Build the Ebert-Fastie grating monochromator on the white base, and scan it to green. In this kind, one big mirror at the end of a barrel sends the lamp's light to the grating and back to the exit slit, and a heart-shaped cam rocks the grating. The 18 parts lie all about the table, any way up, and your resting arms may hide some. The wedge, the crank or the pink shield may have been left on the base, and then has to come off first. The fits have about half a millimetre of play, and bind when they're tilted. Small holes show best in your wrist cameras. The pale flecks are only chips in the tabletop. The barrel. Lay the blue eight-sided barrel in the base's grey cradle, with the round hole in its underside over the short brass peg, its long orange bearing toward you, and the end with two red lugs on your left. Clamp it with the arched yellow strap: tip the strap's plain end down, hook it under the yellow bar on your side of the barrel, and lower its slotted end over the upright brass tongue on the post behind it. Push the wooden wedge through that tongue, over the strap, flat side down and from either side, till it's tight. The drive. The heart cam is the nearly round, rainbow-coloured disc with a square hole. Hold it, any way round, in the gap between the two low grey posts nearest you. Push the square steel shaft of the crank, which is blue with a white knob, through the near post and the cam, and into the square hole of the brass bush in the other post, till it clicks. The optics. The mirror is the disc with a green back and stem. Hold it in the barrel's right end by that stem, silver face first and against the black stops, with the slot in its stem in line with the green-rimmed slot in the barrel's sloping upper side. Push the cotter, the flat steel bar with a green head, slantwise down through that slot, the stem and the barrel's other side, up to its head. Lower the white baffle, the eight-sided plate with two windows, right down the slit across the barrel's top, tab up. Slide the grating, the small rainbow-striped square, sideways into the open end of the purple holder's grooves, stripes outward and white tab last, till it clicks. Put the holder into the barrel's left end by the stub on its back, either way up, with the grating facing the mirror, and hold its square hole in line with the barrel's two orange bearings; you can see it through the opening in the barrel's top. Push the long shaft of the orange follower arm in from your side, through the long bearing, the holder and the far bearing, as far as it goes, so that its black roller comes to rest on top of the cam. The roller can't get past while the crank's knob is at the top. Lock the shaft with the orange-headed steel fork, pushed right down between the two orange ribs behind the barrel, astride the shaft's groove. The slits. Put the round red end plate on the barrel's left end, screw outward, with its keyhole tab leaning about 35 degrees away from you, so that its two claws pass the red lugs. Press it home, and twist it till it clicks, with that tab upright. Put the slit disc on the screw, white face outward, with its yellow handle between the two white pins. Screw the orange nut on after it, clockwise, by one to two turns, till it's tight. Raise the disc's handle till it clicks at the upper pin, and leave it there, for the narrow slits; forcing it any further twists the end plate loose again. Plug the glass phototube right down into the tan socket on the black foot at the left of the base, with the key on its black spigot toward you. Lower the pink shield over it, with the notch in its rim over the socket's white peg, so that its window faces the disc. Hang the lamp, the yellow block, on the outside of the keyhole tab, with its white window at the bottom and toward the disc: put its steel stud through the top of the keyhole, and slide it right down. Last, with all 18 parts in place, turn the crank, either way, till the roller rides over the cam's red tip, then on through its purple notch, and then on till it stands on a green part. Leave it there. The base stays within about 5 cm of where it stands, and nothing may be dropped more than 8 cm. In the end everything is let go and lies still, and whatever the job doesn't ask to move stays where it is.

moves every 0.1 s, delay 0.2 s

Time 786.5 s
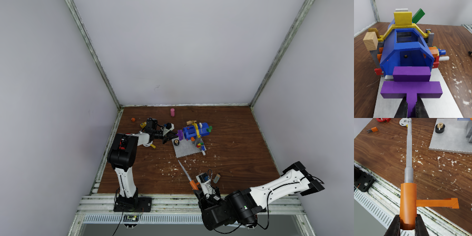C550 R520683290453567558585517549020 L498702377595528511511500401012

R518520523505504490490
R517519526504505490490
R516517529503506491490
R513514527503506493490
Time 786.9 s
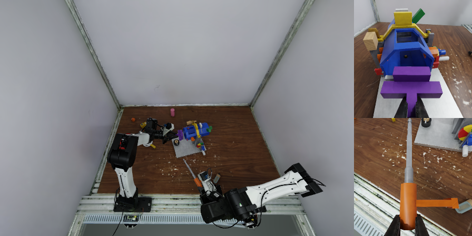C550 R526691296464570561589506546020 L498702377595528511511500401012

R514514529503507494490
R513512532503508495490
R511510528503507496490
R510508529503507497490
